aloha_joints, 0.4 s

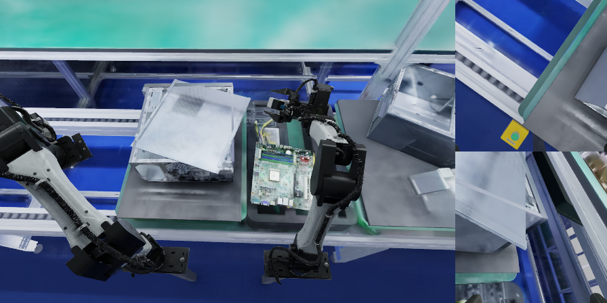R joints -7 114 80 7 -60 -71, 520 -148 201, 55 80 -23, 65 -25 72, 73. L joints 48 76 98 -84 7 11, 200 424 308, 40 27 -88, 58 -82 1, 94. Camera -98 -25 858, 52 3 -85, 4 -100 -2
[0.843, 1.334, 1.715, -1.460, 0.119, 0.192, 1.00, -0.124, 1.991, 1.403, 0.114, -1.045, -1.242, 0.77]

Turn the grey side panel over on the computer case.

[0.888, 1.335, 1.715, -1.459, 0.118, 0.190, 1.00, -0.093, 2.198, 1.472, 0.461, -1.276, -1.425, 0.77]
